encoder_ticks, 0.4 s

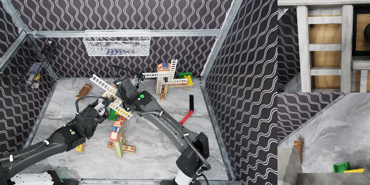R joints 43 97 98 -42 20 65, 388 -31 297, 75 23 -62, -26 -76 -60, 30. L joints -39 74 48 6 -38 27, 347 103 253, 96 -8 -28, -24 -75 -61, 31. Camera -101 -108 914, 62 1 -79, 1 -100 -1
2536,3147,3163,1572,2279,2788,30,1605,2892,2596,2114,1613,2360,31

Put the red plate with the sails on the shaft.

2536,3146,3161,1574,2277,2786,0,1602,2895,2596,2113,1610,2363,45
